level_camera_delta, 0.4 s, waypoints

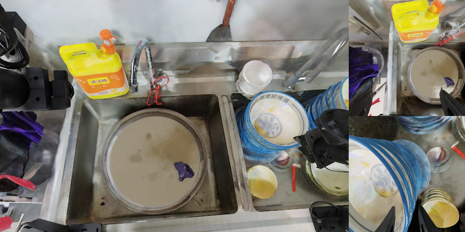R 414 587 180, -2 91 41, 44 37 -82, 30. L -238 338 199, -4 87 49, 100 0 7, 92. Camera 846, 3 91 41, 100 -4 0

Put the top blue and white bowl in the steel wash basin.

R500500500501500500470 L500500500
